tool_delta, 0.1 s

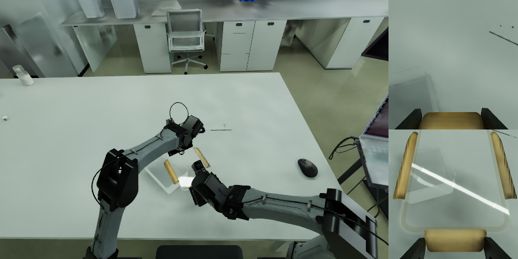R 3 693 363, -34 67 66, 88 -2 47, 64. L -104 693 563, -28 79 55, 89 -1 47, 64. Camera 817, -2 72 69, 100 3 0

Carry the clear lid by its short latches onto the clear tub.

R506481524511492492496 L510456522509493490496
